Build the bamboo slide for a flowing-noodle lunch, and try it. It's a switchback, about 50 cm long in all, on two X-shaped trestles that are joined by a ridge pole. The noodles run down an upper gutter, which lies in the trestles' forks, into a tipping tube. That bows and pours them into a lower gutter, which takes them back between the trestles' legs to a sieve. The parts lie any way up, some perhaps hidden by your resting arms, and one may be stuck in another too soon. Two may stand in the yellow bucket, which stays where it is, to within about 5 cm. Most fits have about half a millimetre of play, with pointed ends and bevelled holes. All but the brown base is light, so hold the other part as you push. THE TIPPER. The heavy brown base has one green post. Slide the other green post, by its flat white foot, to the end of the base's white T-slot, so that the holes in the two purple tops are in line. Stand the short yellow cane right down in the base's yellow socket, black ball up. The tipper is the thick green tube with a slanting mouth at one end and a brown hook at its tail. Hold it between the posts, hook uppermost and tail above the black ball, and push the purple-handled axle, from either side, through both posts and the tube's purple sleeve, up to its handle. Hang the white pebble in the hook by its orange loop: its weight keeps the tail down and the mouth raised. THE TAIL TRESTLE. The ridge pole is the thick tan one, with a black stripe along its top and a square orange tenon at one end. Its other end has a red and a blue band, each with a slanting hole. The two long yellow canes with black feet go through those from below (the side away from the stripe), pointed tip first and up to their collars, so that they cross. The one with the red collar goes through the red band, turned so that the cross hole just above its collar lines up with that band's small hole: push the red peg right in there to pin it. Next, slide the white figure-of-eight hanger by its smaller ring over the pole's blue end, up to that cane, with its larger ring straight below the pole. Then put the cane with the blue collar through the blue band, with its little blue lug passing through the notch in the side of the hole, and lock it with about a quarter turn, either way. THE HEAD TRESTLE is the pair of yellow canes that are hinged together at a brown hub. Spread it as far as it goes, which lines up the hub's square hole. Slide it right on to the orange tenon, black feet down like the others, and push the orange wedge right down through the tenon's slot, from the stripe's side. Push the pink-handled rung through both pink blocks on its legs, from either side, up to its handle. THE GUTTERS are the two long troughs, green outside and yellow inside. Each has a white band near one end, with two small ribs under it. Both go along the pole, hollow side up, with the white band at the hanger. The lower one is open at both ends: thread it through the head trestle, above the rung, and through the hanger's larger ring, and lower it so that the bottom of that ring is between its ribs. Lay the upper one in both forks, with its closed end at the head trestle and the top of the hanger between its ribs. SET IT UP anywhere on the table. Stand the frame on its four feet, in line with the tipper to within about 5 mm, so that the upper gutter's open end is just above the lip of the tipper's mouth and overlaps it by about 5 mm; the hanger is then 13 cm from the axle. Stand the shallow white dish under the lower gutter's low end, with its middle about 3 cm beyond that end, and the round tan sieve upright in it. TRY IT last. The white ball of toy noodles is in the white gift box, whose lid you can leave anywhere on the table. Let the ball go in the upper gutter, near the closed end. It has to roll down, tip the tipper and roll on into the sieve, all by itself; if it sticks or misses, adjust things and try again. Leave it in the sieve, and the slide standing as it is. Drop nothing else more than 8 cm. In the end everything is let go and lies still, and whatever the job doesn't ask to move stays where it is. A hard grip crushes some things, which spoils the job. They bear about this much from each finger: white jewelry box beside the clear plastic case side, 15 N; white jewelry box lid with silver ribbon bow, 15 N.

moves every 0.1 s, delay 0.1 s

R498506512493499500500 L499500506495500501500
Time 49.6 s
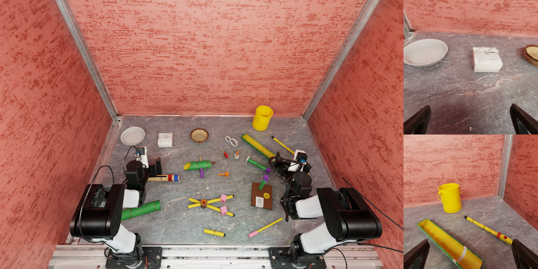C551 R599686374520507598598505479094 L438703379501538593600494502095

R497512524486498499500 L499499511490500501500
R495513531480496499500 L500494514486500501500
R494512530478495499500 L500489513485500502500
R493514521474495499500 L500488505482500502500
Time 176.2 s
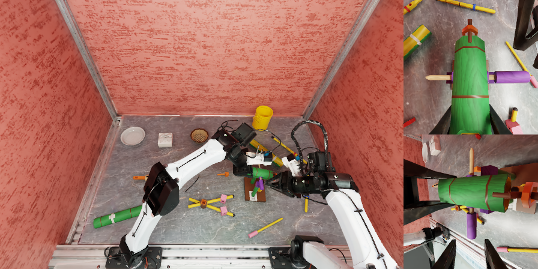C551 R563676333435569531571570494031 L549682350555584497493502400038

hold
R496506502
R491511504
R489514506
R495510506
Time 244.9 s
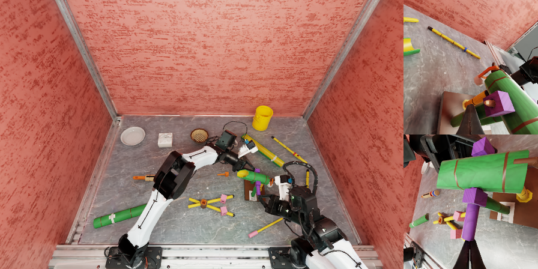C551 R557693328445558560576564509000 L561699360588531463484446417000

R500496502
R500496502
R500497501
R500497501
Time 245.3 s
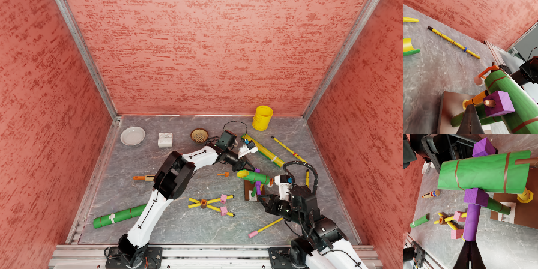C551 R557692328444558559576564509000 L561699360588531463484446417000

R500497501
R500497501
R500497501
R500497501
R500497501
R500497501
R500497501
R499497500
R499498500
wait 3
R503497494
R504495488
R505496486
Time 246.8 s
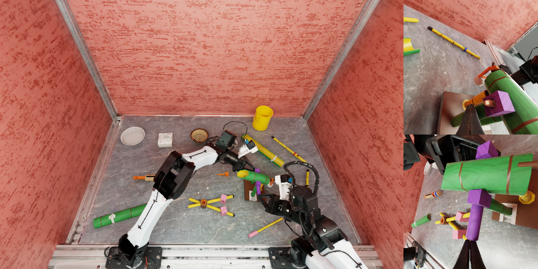C551 R557690328443555561575565511000 L561699360588531463484446417000

R510501479495500499500
R516506473491500498500
R514511476490500497500
R506516479490497497500
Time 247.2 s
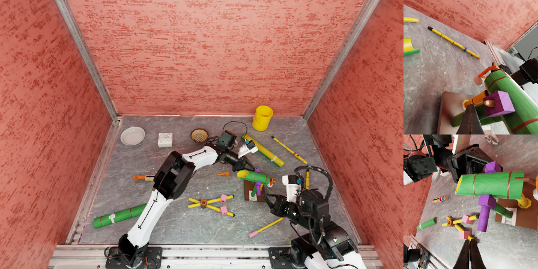C551 R560683326445550567575565513000 L561699360588531463484446417000

R499523482489495497500
R498522485489496498500
R498519488491496498500
R498518489492497499500
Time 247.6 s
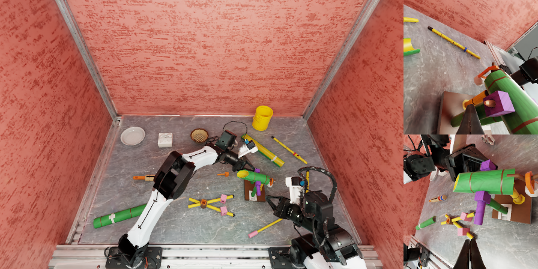C551 R561683324445552566575565511000 L561699360588531463484446417000

R499516490493497499500
R499513493494498499500
R500510495496499499500
R500507498
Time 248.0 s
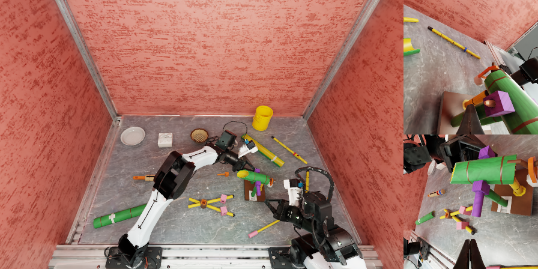C551 R561686321444556561575565510000 L561699360588531463484446417000

R501505500
R500502501
hold
hold
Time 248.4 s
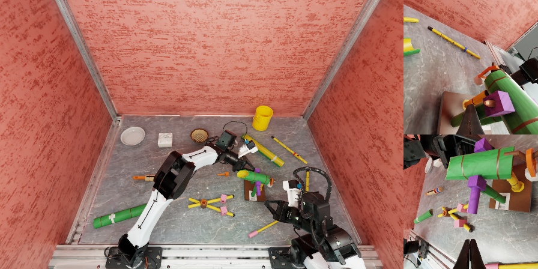C551 R561688321444557560576565509000 L561699360588531463484446417000

R501498502
R501498502
R501499502
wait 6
L496499507
L493498514
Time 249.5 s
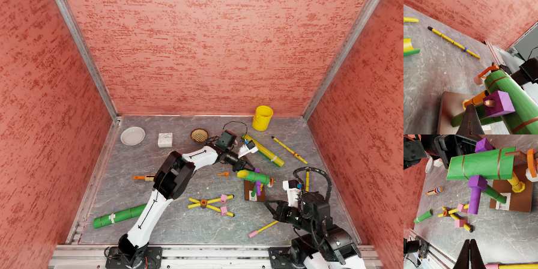C551 R561688321444557560576565509000 L561699360588531463484446417000

L492497517
L490496516
L486498515
L485500513
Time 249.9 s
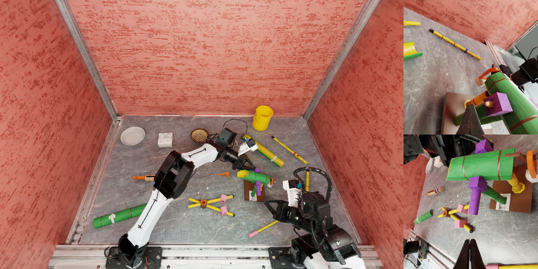C551 R561687321444557560576565509000 L560698362587532463484447416000

L487499512
L489497511
L490496510
L489497510
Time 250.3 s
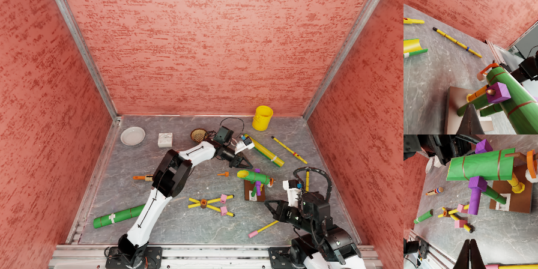C551 R561687321444557560576565509000 L557698364587532463485447417000

L491498509
L494498509
L496498507
L497498507
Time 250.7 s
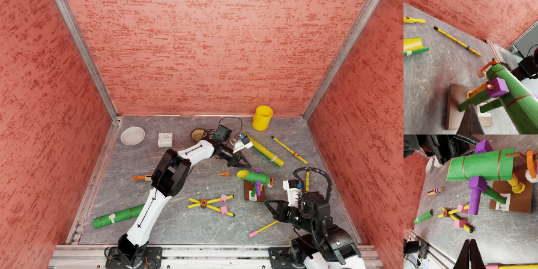C551 R561687321444557560576565509000 L555698365587533463485447417000

L497498507
L497498507
L497499506
L497500504
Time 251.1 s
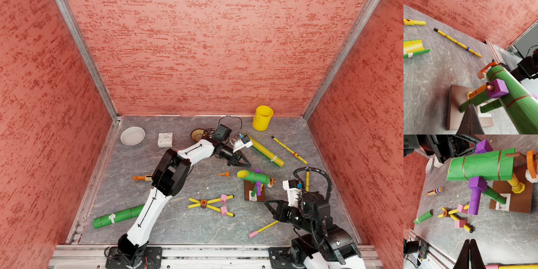C551 R561687321444557560576565509000 L555697366587532463484447417000

L499501501
hold
hold
hold
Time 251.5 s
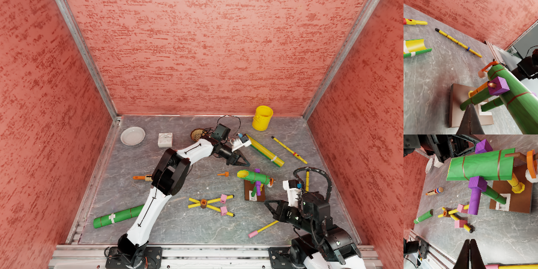C551 R561687321444557560576565509000 L554697366587531463484446417000

hold
R503496495496501496500
R506492490493502491500
R512485485490503486500
R517481482489504483500
R524486482488507480500
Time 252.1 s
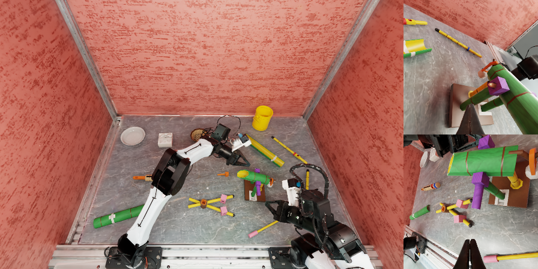C551 R561684319448564556581559508000 L554697366587531463484446417000

R527494481487507477500
R528503483486508475500
R529509486487508474500
R527516490488508473500
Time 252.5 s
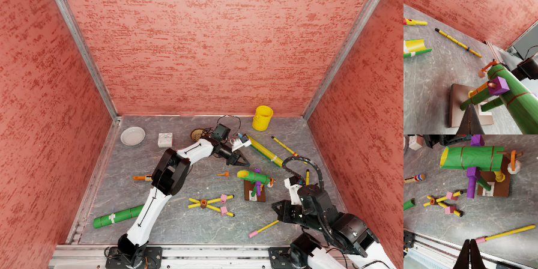C551 R565680314462579549591542503000 L554697366587531463484446417000

R525519493491508473500
R523519496494508473500
R521517499498507473500
R521514502502506473500
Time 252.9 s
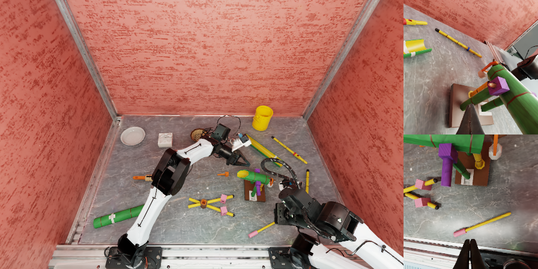C551 R569686312485590540599517500000 L554697366587531463484446417000

R521513502504505473500
R521511504508504473500
R521508505510502473500
R519503507514501474500
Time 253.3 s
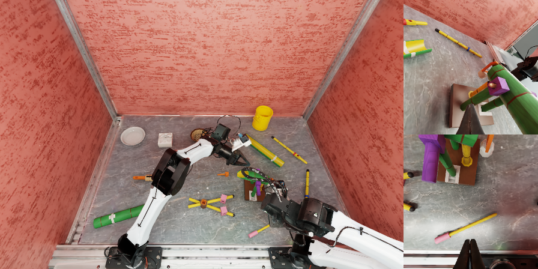C551 R570691312506591541600492502000 L554697366588531463484446417000

R517498509516499476500
R514494509518497478500
R511491511520496479500
R508489511521494481500
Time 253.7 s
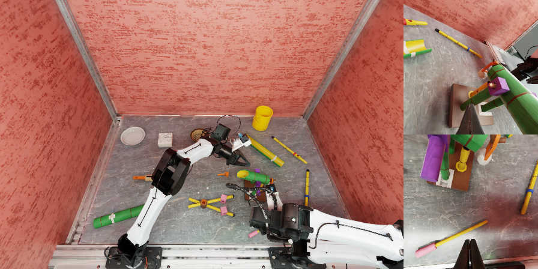C551 R570693313521583552595471507000 L554697366588531463484446417000

R506486511522492482500
R503486511523491484500
R500486511523490485500
R495493513520491487500
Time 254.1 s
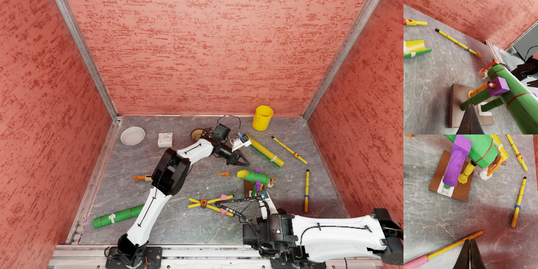C551 R567693315526569567589456511000 L554697366588531463484446417000

R490499515518491490500
R486510518515493494500
R483518521512494496500
R486515518510495497500
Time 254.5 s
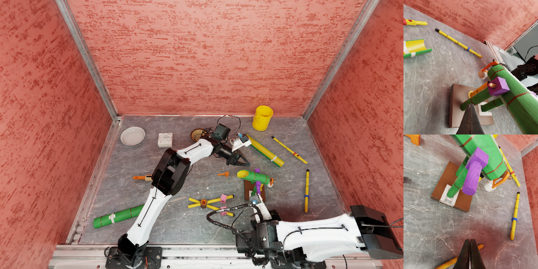C551 R564698318526558577584447512000 L554697366588531463484446417000

R487515519508496498500
R488514519507496498500
R491514519507497497500
R493509515506497497500
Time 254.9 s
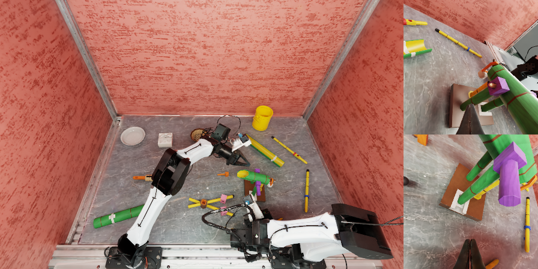C551 R560706323525556579583446512000 L554697366588531463484446417000

R494506513506497498500
R497503512506498497500
R500503511506499496500
R501502510505499495500
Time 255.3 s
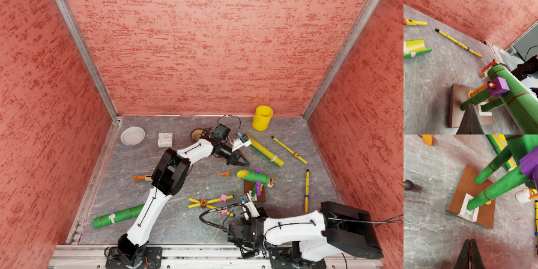C551 R558710326523555580584447513000 L554697366588531463484446417000

R502501509505499496500
R503500509505500496500
R504501508505500495500
R505500507505500495500
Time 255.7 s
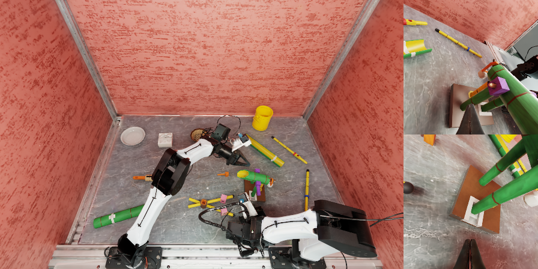C551 R557713328522555581584447513000 L554697366588531463484446417000

R505498506505500495500
R506495504504500495500
R506494503504500495500
R507494503504500495500
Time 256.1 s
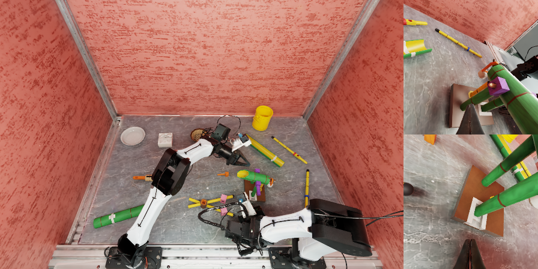C551 R557714329522554581584447512000 L554697366588531463484446417000

R507494502504500495500
R507495502503500495500
R506496501502500496500
R504498500501500497500
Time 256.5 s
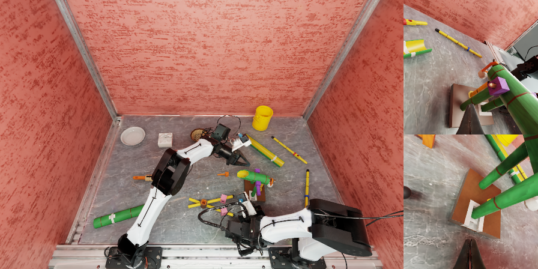C551 R557713330523552583583446511000 L554697366588531463484446417000

R503499500
R502500500
hold
hold
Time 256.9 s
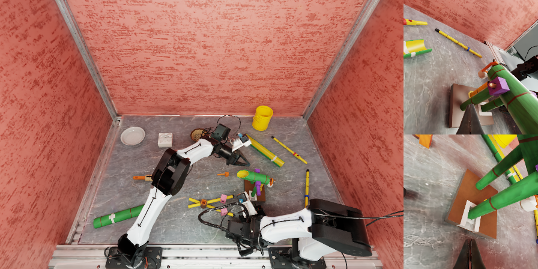C551 R558713330524550583582444511000 L554697366588531463484446417000

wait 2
R501502505
R502504509
R501504511
R495502509501499503500
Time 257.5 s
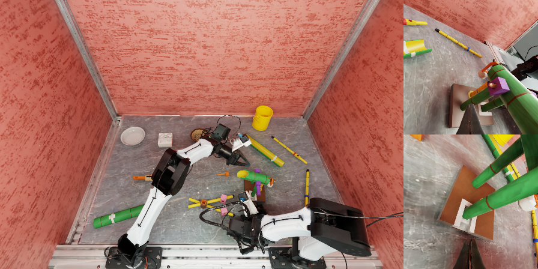C551 R561714331527550582580441510000 L554697366588531463484446417000

R491501508501498504500
R491501509501499504500
R494502510501499504500
R494502510500499504500
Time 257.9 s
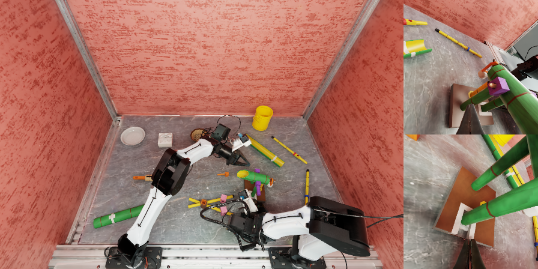C551 R561714334527550582580441510000 L554697366588531463484446417000

R494503509500498504500
R492502507500498504500
R491502504500498505500
R491502504500499506500
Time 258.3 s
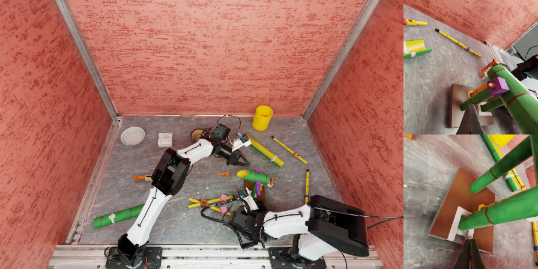C551 R562715335527549583578439510000 L554697366588531463484446417000

R491502503500500507500
R491502503500500507500
R491502503499500507500
R491502503499500507500
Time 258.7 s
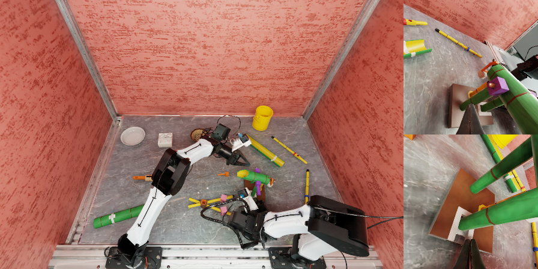C551 R562715336527549583578438511000 L554697366588531463484446417000

R491502503499500507500
R491502506500501507500
R491502508500501508500
R492502511500501508500
R492502512499500507500
R500500500500500500500
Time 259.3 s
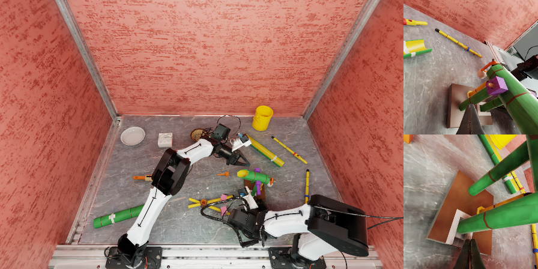C551 R562714338528548583579439509000 L554697366588531463484446417000

R500500500500500500500
hold
hold
R498500501
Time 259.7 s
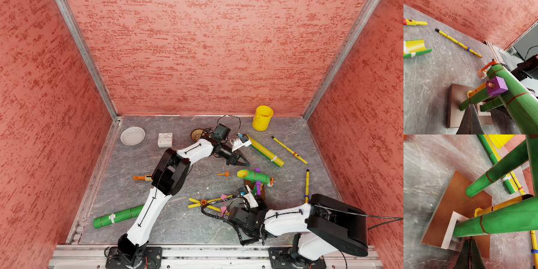C551 R563714338529548583578438508000 L554697366588531463484446417000

R496498493
R494497486
R494496483
R493494485
R496493488
